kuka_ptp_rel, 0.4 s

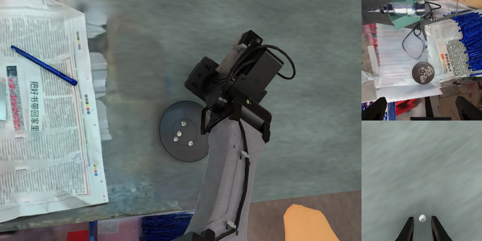R joints -22 148 125 -36 1 0, 572 -485 14, 48 -20 -86, -39 -92 0, 26. L joints 12 77 99 -85 6 11, 276 295 309, 45 0 -90, 0 -100 0, 92. Camera 333 -144 715, 19 -38 -91, 10 -91 40

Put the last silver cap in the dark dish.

R: PTP_REL {A1 0.06, A2 0.06, A3 0.14, A4 -0.08, A5 0.03, A6 0.05}
